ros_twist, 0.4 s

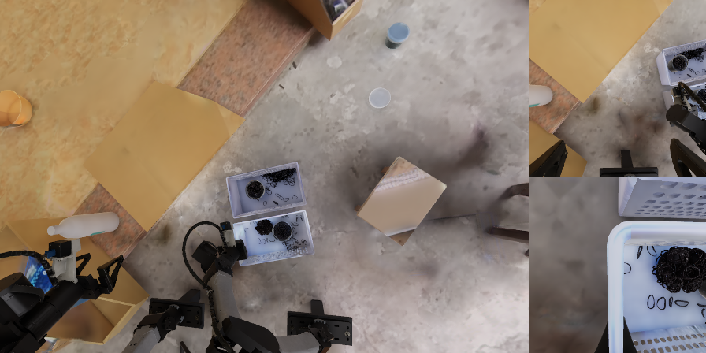R 250 45 82, 26 -6 -96, 22 -97 12, 4. L 271 298 468, 46 -1 -89, 1 -100 1, 93. Camera 450 -202 1021, 6 16 -99, 2 -99 -16

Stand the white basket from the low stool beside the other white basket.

right_twist: {linear: {x: -0.005, y: 0.004, z: -0.001}, angular: {x: 0.01, y: 0.00, z: 0.00}}
right_gripper: {position: 0.000}
left_twist: {linear: {x: 0.000, y: 0.000, z: 0.000}, angular: {x: 0.00, y: 0.00, z: 0.00}}
left_gripper: {position: 0.093}
